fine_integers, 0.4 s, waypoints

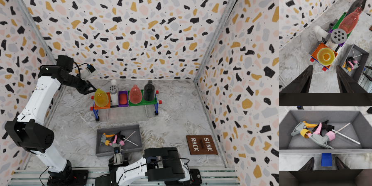R 100 42 34, 79 10 -60, 14 -99 1, 55. L 401 196 295, 40 -49 -78, -75 -66 2, 54. Camera -128 -58 873, 64 -2 -77, -1 -100 1
10007,4184,3441,-27559,-2006,-13842,5512,40067,19567,29525,24730,-11117,8577,5415

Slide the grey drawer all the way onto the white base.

10212,4071,3409,-27549,-2041,-13873,5556,37399,19518,31659,24509,-11382,8650,5368
